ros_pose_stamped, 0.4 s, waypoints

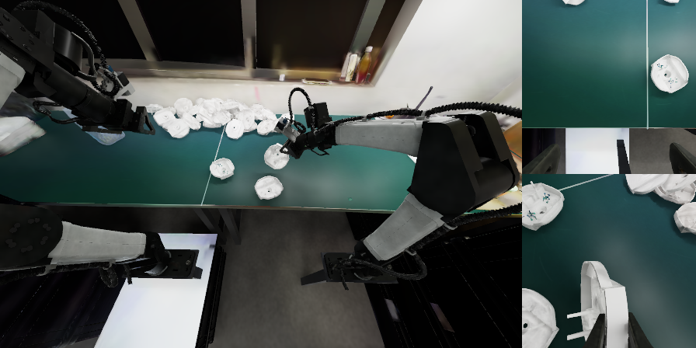R 402 -90 134, 43 58 -69, 86 -50 12, 19. L 282 357 302, 45 1 -89, 0 -100 -1, 91. Camera -71 -4 557, 62 1 -78, 2 -100 0
right_pose: {position: {x: 0.4018, y: -0.0904, z: 0.1340}, orientation: {x: -0.787, y: -0.476, z: -0.364, w: 0.147}}
right_gripper: {position: 0.0186}
left_pose: {position: {x: 0.2816, y: 0.3571, z: 0.3022}, orientation: {x: -0.972, y: -0.001, z: -0.233, w: 0.005}}
left_gripper: {position: 0.0913}

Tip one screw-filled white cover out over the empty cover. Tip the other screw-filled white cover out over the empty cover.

right_pose: {position: {x: 0.3952, y: -0.1497, z: 0.1367}, orientation: {x: -0.838, y: -0.364, z: -0.276, w: 0.298}}
right_gripper: {position: 0.0154}
left_pose: {position: {x: 0.2813, y: 0.3568, z: 0.3023}, orientation: {x: -0.972, y: -0.001, z: -0.233, w: 0.004}}
